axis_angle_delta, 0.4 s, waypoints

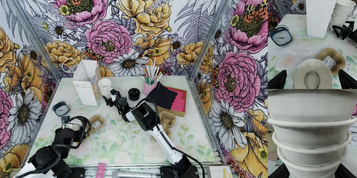R 519 121 65, 74 67 4, 67 -74 0, 76. L 216 263 162, 88 6 -47, 8 -100 1, 94. Camera -135 -59 896, 64 -1 -77, -2 -100 0

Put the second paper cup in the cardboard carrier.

right position: 0.0 0.0 0.0; rotation: -0.28 0.84 0.47 0.3; gripper: 7.4
left position: 3.9 -4.0 4.9; rotation: -0.04 0.10 0.99 6.2; gripper: 9.4
